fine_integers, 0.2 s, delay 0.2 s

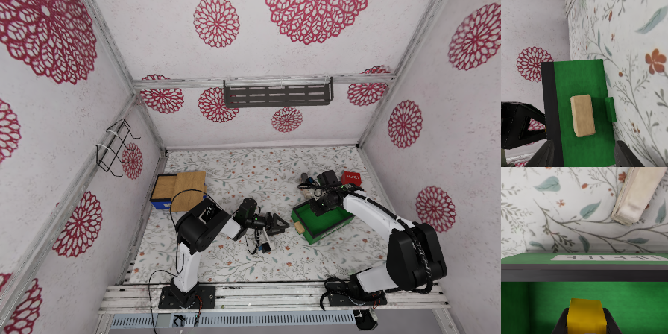R 309 -207 86, 30 14 -94, 44 -90 0, 24. L 237 -70 57, -11 -96 -25, 3 24 -97, 52. Camera -115 52 888, 64 1 -77, -2 -100 -3
30869,-20721,8647,-29484,-6779,-5119,2398,23688,-6998,5674,-1376,-24216,18838,5181

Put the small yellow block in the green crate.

31813,-20327,4910,-29466,-6585,-5275,1896,23679,-6989,5651,-1370,-24227,18816,5218
